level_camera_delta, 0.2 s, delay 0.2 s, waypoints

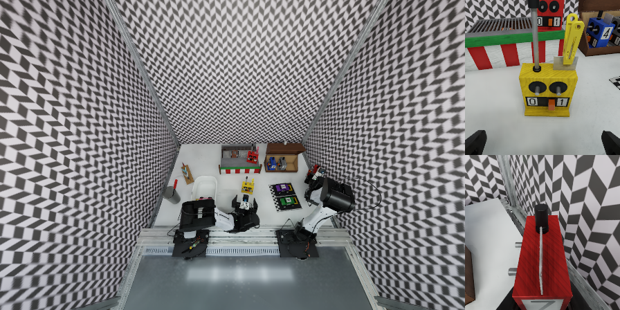R 578 819 479, 48 29 83, 86 0 -50, 34. L 74 814 308, 19 29 94, 98 0 -20, 105. Camera 896, -1 77 63, 100 1 0

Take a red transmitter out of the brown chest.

R500502500500499500466 L500500500500500500501
